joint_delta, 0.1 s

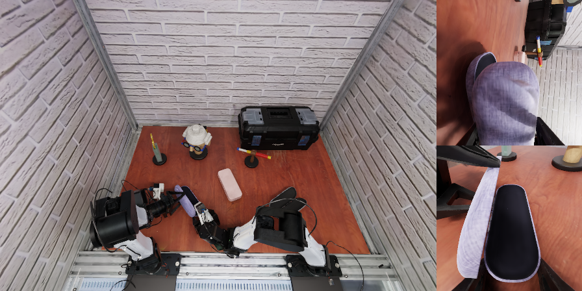R joints 79 126 53 41 37 21, 196 147 14, 73 54 -43, 59 -81 -1, 56. L joints 21 91 10 29 67 -41, 252 231 52, 55 -78 -31, 19 -24 95, 58. Camera -116 73 900, 62 -1 -78, 1 -100 2

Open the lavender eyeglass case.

R500500500500500500479 L499500502497505503490
